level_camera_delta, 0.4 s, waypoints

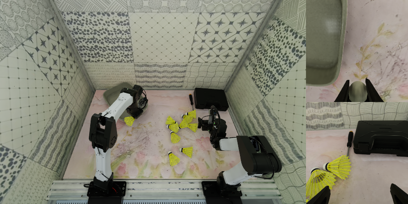R 363 792 502, -2 40 92, 100 1 2, 91. L -115 762 503, 1 100 9, 76 5 -65, 24. Camera 878, 0 77 63, 100 0 0

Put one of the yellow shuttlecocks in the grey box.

R500500500 L431518606508524509495
